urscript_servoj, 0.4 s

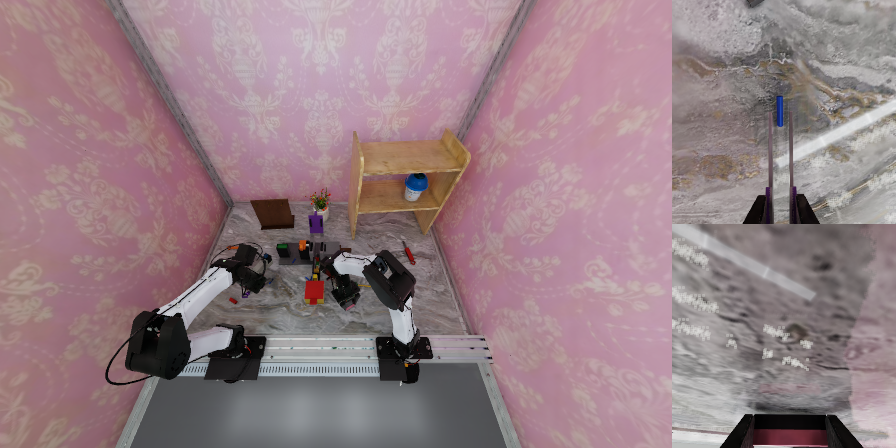R joints 47 113 68 -67 -7 16, 153 -112 17, -36 -20 -91, 49 -87 -1, 43. L joints -9 70 41 -49 3 17, 218 259 69, 18 -10 -98, -46 -89 1, 18. Camera -111 -54 898, 62 0 -79, 0 -100 0
servoj([0.8186, 1.9670, 1.1879, -1.1765, -0.1225, 0.2777]) # right
rq_move(136) # right
servoj([-0.1638, 1.2253, 0.7175, -0.8555, 0.0574, 0.2971]) # left
rq_move(204) # left

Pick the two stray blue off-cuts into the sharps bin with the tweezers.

servoj([0.8193, 1.9634, 1.1958, -1.1913, -0.1186, 0.2803]) # right
rq_move(88) # right
servoj([-0.1685, 1.2403, 0.6874, -0.8059, 0.0475, 0.2943]) # left
rq_move(208) # left
